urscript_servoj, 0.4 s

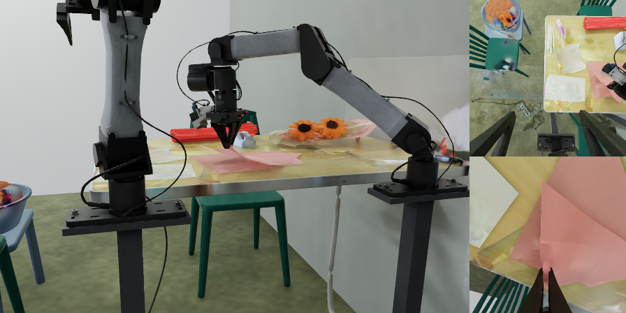R joints 47 145 140 -88 -1 5, 317 40 60, -5 -4 -100, 67 -74 -1, 8. L joints 14 76 99 -83 6 11, 276 359 314, 51 1 -86, 2 -100 0, 92. Camera -709 325 262, 94 -28 -22, -28 -96 1
servoj([0.8266, 2.5385, 2.4394, -1.5330, -0.0115, 0.0953]) # right
rq_move(232) # right
servoj([0.2420, 1.3295, 1.7267, -1.4457, 0.1107, 0.1867]) # left
rq_move(0) # left

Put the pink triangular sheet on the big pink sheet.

servoj([0.8433, 2.5790, 2.4354, -1.4521, -0.0086, 0.1234]) # right
rq_move(255) # right
